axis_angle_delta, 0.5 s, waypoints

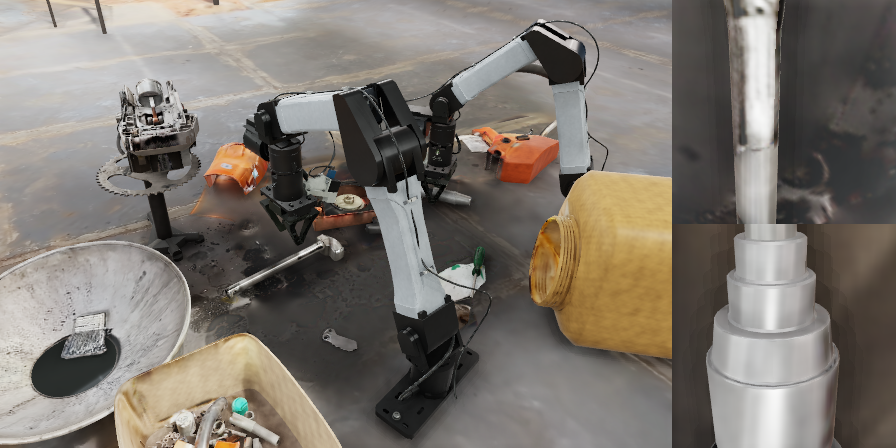R 307 -199 14, -3 0 -100, 30 -95 -1, 61. L 371 234 95, -2 0 -100, -99 16 2, 56. Camera -230 772 681, 55 -61 -58, -74 -67 1

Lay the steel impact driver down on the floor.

right position: 0.5 0.0 3.6; rotation: -0.25 -0.88 -0.40 0.9; gripper: 6.2
left position: 0.0 0.0 0.0; rotation: 0.63 0.59 0.51 0.4; gripper: 5.6
